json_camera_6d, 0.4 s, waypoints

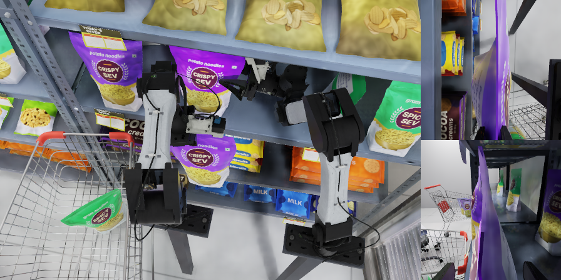R 42 -183 1101, -97 -25 1, 23 -86 45, 62. L -44 2 1040, 36 46 81, -14 89 -44, 14. Camera 1095, 0 -45 -89
{"right": {"position": [0.042, -0.183, 1.101], "rotation": [0.108, -0.435, -0.894, 0.230, -0.864, 0.449], "gripper": 0.062}, "left": {"position": [-0.044, 0.002, 1.040], "rotation": [0.923, -0.040, -0.382, -0.143, 0.887, -0.439], "gripper": 0.014}}

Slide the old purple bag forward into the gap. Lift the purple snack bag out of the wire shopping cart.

{"right": {"position": [0.042, -0.183, 1.103], "rotation": [0.106, -0.438, -0.893, 0.230, -0.863, 0.450], "gripper": 0.062}, "left": {"position": [-0.039, -0.004, 1.035], "rotation": [0.906, -0.023, -0.422, -0.161, 0.904, -0.395], "gripper": 0.000}}
